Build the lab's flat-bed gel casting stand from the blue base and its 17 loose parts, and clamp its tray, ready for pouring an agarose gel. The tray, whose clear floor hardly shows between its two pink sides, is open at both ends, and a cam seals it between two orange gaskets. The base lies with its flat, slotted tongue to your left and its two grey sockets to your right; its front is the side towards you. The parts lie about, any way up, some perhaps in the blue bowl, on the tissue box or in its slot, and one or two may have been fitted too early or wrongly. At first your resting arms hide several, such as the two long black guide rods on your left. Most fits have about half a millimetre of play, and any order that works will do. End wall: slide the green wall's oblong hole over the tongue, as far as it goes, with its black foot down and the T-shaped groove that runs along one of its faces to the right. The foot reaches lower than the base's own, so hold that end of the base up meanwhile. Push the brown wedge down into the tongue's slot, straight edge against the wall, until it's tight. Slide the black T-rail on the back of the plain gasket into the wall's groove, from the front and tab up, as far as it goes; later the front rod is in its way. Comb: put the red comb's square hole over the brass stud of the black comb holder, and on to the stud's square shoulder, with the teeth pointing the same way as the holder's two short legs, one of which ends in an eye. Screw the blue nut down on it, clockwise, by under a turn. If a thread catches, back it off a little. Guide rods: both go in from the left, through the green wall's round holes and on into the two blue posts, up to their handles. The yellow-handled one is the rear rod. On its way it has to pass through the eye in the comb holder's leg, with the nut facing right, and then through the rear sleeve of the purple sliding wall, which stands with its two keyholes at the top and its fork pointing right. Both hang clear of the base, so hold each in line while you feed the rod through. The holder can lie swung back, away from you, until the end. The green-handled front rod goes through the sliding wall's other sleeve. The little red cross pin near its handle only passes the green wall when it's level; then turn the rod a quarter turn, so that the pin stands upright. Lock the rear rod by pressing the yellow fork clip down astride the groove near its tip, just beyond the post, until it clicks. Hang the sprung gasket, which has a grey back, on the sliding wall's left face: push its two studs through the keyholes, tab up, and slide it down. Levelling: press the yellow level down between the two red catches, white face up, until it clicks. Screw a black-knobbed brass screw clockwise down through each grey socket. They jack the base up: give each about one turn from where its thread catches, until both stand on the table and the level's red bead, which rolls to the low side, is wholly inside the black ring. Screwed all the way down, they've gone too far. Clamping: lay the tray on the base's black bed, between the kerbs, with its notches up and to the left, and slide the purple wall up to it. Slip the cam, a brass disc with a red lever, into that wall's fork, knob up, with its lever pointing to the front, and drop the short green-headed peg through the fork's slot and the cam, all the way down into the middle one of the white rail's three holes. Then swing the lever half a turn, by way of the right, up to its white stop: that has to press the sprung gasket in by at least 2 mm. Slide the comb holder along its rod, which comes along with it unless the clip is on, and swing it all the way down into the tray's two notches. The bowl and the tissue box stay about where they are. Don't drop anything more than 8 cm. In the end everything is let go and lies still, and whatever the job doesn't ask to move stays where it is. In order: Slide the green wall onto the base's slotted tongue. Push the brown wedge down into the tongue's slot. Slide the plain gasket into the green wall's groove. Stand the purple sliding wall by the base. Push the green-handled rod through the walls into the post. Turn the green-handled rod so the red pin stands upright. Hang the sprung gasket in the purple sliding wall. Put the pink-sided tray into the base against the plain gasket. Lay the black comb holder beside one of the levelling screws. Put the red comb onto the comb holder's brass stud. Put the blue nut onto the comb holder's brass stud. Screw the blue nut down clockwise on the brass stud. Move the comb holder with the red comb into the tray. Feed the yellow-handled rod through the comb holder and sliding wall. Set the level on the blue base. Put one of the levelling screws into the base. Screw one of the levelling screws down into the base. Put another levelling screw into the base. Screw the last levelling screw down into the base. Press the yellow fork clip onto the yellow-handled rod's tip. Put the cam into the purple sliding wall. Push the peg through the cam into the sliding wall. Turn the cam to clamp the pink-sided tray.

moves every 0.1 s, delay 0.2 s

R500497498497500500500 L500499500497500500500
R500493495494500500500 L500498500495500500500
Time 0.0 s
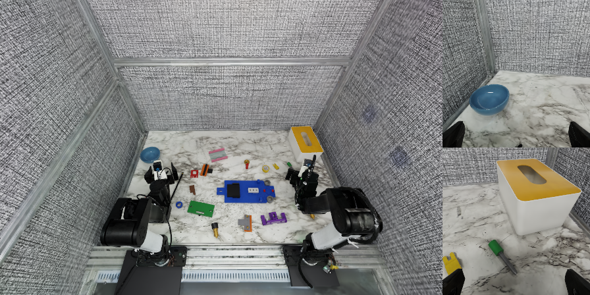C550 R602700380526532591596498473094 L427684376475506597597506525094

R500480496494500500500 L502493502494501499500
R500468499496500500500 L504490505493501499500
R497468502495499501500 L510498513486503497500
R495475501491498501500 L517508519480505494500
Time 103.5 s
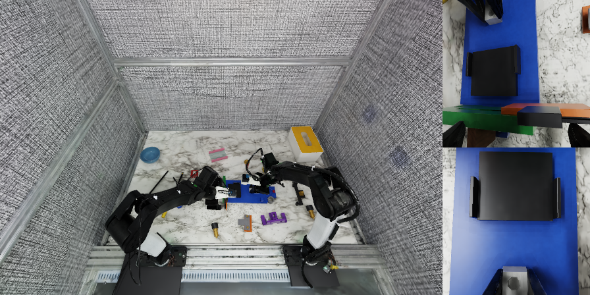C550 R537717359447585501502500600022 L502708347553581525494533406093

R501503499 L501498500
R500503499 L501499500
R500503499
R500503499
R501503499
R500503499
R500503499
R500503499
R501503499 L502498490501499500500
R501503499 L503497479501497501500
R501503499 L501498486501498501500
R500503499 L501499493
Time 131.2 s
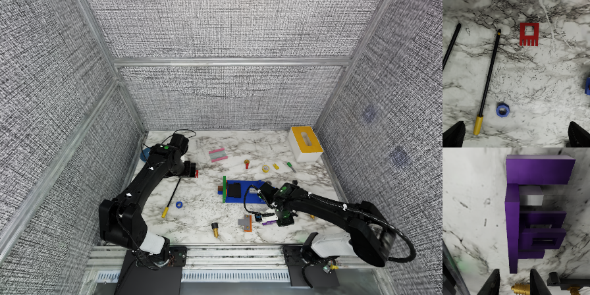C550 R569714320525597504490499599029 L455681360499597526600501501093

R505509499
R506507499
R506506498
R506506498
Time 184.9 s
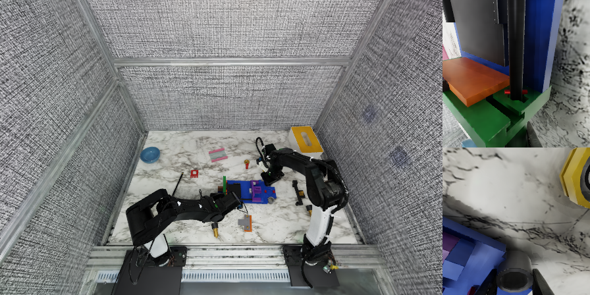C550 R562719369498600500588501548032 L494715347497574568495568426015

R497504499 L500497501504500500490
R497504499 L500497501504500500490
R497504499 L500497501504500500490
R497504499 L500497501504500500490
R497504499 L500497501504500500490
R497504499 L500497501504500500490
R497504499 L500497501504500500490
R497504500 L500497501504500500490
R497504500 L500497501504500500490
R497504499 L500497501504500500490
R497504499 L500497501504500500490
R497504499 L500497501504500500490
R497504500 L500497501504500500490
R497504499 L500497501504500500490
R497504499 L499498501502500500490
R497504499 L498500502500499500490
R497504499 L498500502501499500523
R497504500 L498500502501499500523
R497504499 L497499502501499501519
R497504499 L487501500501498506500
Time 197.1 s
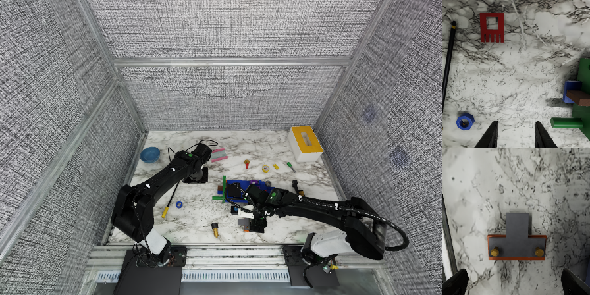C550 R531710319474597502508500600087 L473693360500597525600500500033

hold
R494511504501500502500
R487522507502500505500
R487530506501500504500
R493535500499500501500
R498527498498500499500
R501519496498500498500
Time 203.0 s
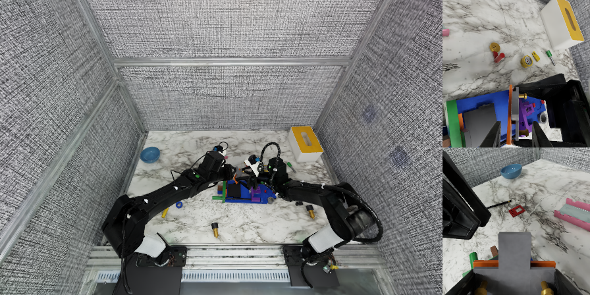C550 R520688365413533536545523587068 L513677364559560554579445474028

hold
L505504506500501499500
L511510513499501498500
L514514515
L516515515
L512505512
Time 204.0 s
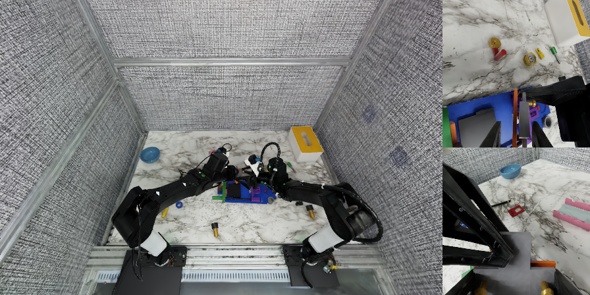C550 R520688365413533537545522586068 L517684366560562551579444474028

L505494506
L505494506
L504494506
L503495505501500499472
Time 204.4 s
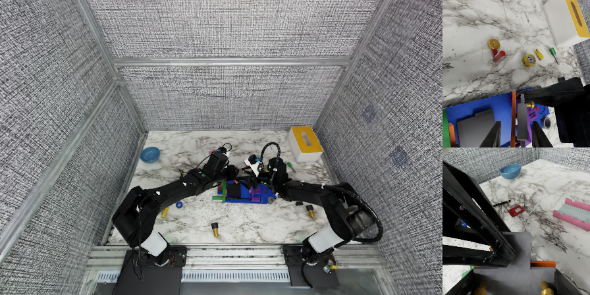C550 R520688365413533537545522586068 L517684367560561552579444474028

L502497503500500500472
L501499502500500500490
L500500501500500500493
L499500501500499500493
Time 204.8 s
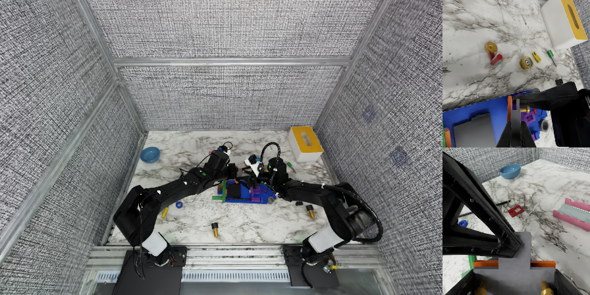C550 R520688366413533537545523586068 L518682368561560552578444473007

L499500500500499500493
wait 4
R500500500500500500514
R500500500500500500514
R500500500500500500510
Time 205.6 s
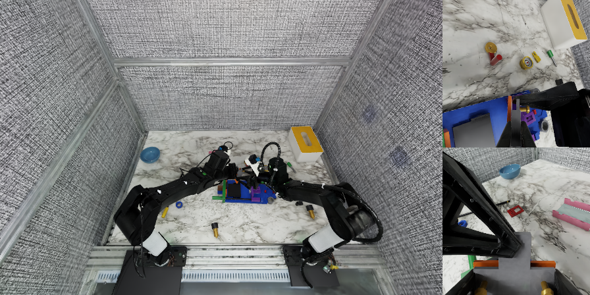C550 R520688366413533537545523586072 L518682368561560552578444474007

hold
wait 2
R511501492498498499500
R522500484496497498500
R536504482492500494500 L487505505500499503493
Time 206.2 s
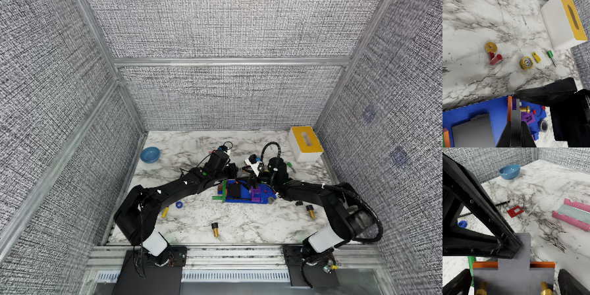C550 R520688366413533537545523586081 L518682368561560552578443474007

R546512481487504490500 L475510510499497506493
R554530487477512479500 L472509513499489516493
R561546492467519471500 L473506513499482526493
R566550494463523462471 L492502506508475535493
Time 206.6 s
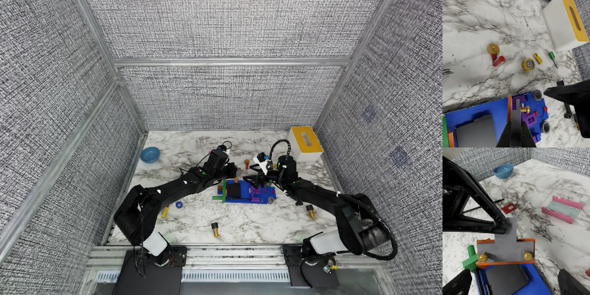C550 R533685365418540541553523582081 L514684370556562554581446478007

R572550491462525456471 L508503499516471540493
R571550484462522454485 L519524482521473540493
R570550477463519453500 L521538476526475537493
R557547479470513460500 L514548477523482528493
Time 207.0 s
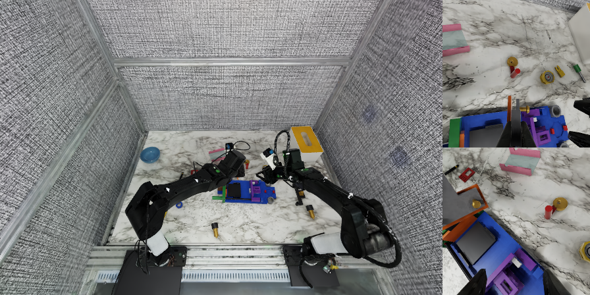C550 R550692369449575542578520559053 L524682369526566570596475487007

R544541483477509468500 L512547481519488520493
R524535487484504481500 L506532492512493511493
R509529492490501491500 L503522499506495506493
R501519493494499497500 L498513503501497503493
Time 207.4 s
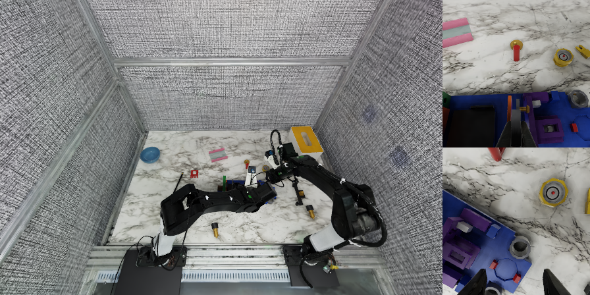C550 R564703368482594527589504545053 L534699358506556582600502492007

R499512494496499499500 L496512502499498504493
R499509493497499499500 L492512502499498505493
R499510492496499499500 L493512501499498505493
R499510491496499499500 L492512501499498505493
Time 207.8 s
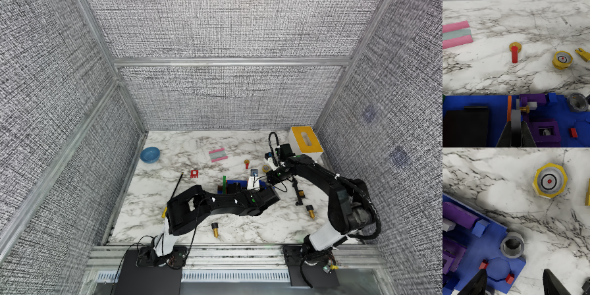C550 R564705368483595526589503545053 L535699358506554584600500493007

R500510491496499499500 L492512502499498505493
R500510491496499499500 L493512501499499505493
R501509493496499499500 L493512500498499505493
R500506495497499499500 L494512499498500505493
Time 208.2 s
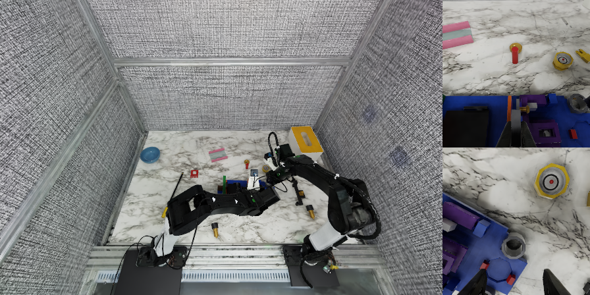C550 R564706367483595525589504545053 L535699359505554584600500494007

R500503496 L494512498497500505493
R500501497 L494511498497501504493
R501500497 L495511498497501504493
R501500498 L495510497497501504493
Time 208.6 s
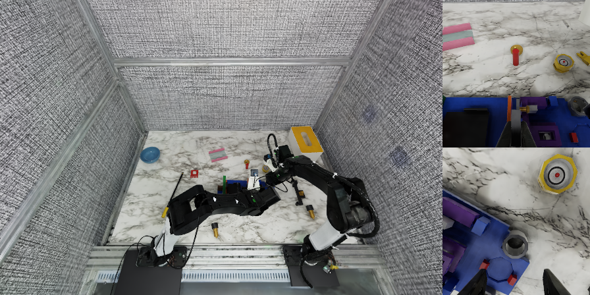C550 R564708367484596523589504546053 L535699359504553585600500495007

L495510497497501504493
L495510498497501504493
L495510498497501504493
L495510497497501504493
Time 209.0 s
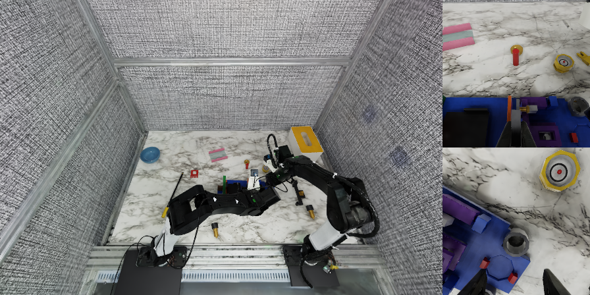C550 R564708366484596522589504546053 L535699359504553585600500495007

L495510498497501504493
L495510497497501504493
L495510497497501504493
R497510507502500501500 L492513497496500505493
R494520514505499501500 L489517496496499506493
R493528515504499501500 L487519496495499507493
R493528514503500501500 L485521495495499508493
R494517511502500501500 L484522495494499509493
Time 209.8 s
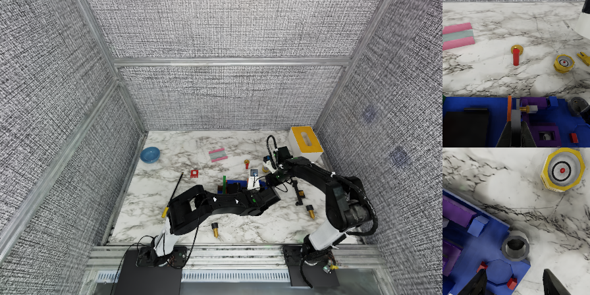C550 R563714367484596521588504546053 L535699359504553585600499496007

R495509508 L483523495494500509493
R496503506 L484523495494500510493
R497502505 L484523495494500510493
R497501504 L484523495494500510493
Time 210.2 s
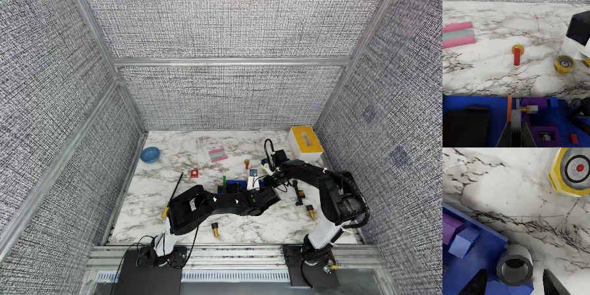C550 R563718368484596522588504547053 L535699359504553585600498497007

R497501504 L484523495494501510493
R497501504 L484523495494501511493
R498501503 L484523495494501511493
R498501503500500500460 L484523495494501511493
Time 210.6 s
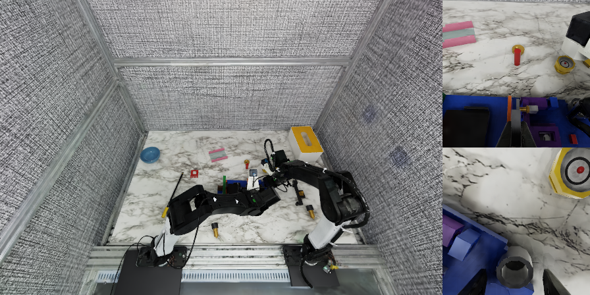C550 R563718368484596522588504547053 L535699359504553585600497498007

R499501502500500500460 L484523495494501511493
R499500501500500500467 L484523495494501511493
R499500501499500500469 L484523495494501511493
R499500501499500500469 L484523495494501511493
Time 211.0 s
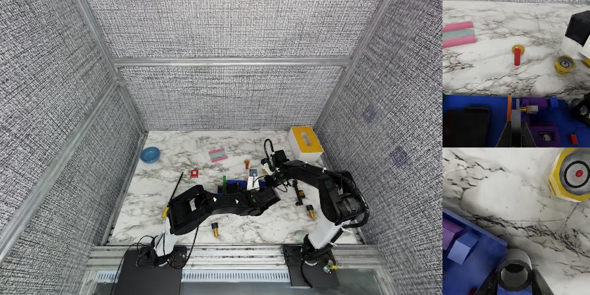C550 R562718369484596523588504547032 L535699359503553585600497498007

R499500501500500500469 L484523495494501511493
R499502501 L484523495494501511493
R499504501 L484523495494501511493
R499504501 L484523495494501511493
R499504501 L484523495494501511493
R499504501 L484523495494501511493
R499504501 L484523495494501511493
R499504501 L484523495494501511493
R499504501 L484523495494501511493
R499504501 L484523495494501511493
R499504501 L484523495494501511493
R499504501 L484523495494501511493
R499504501 L484523495494501511493
R499504501 L484523495494501511493
R499504501 L484523495494501511493
R499504501 L484523495494501511493
R500500500 L500500500500500500493
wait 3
L496498499499500503493
L493496499497501505493
L489497499496501506493
L485498499495501507493
L487502499497501506493
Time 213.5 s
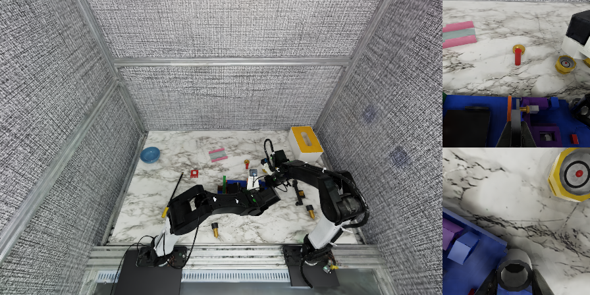C550 R562718369484596523588503547032 L534699359503554584600498498007

L488506499498501505493
L488510498498501505493
L487514497497501506493
L487514497497501507493
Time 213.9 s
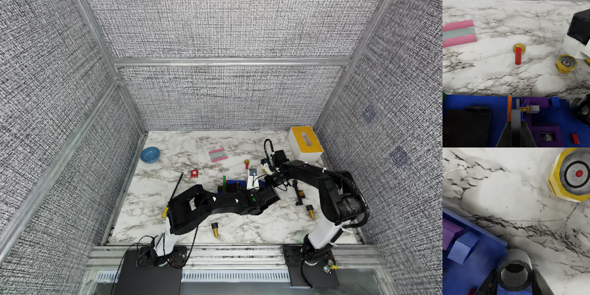C550 R562718369484596523588503547032 L534700359503554584600497498007

L487514497497501507493
L487514497497501508493
L487514497496501508493
L487514497496501508493
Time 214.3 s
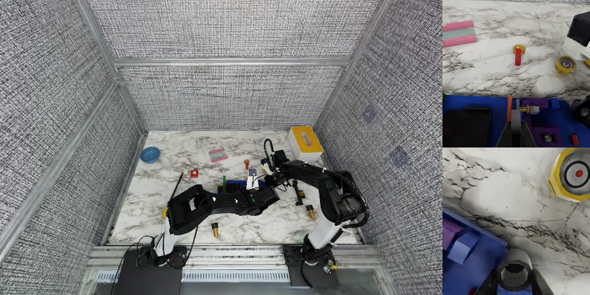C550 R562718369484596523588503547032 L534700359504553585600497498007

L487514497496501508493
L487514497496501508493
L487514497496501508493
L487514497496501508493
L487514497496501508493
L487514497496501508493
L487514497496501508493
L487514497496501508493
L487514497496501508493
L487514497496501508493
L487514497496501508493
L487514497496501508493
L486511494492501514493
L485508491488502520493
L486505493490501517493
L486503495493501511493
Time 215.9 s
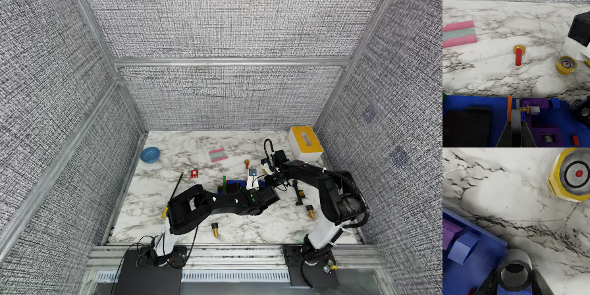C550 R562718369484596523588503547032 L534699360501555584600501498007

L484503496495501506493
L484502497496501504493
L492491501
L495484503503501495493
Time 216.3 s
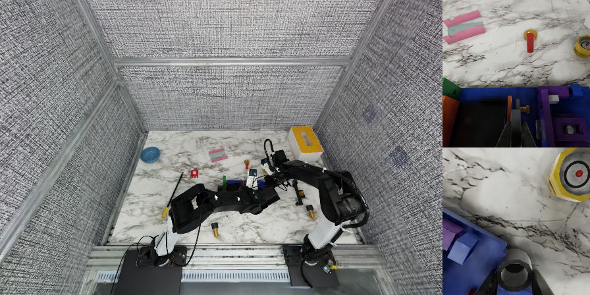C550 R562718369484596523588503547032 L529705358494561579599514497007

L495486502503500495493
L495488502502500496493
L496490502502500497493
L496493502502500497493
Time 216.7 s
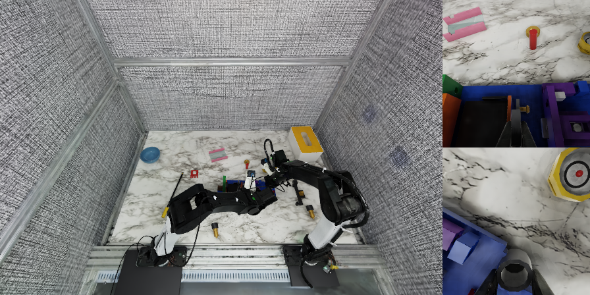C550 R562718369484596523588503547032 L529705358496560580599512496007

L497496501
L497499500
L498501498
L498503497
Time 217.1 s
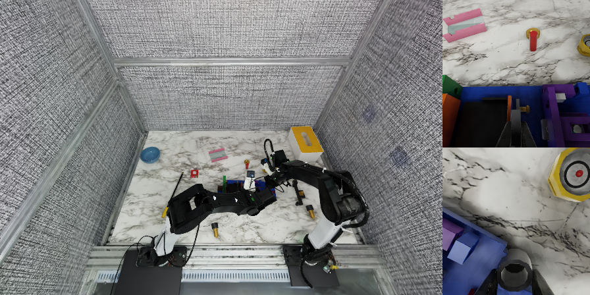C550 R562718369484596523588503547032 L528705358497559581599510497007

L498504497
L498505497498501500493
L498505497
L498505497
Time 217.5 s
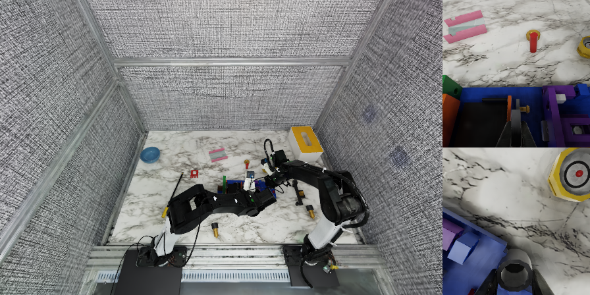C550 R562718369484596523588503547032 L528705358497558582599510497007

L498505497
L498505497
L498504498
L498504498
L498504498
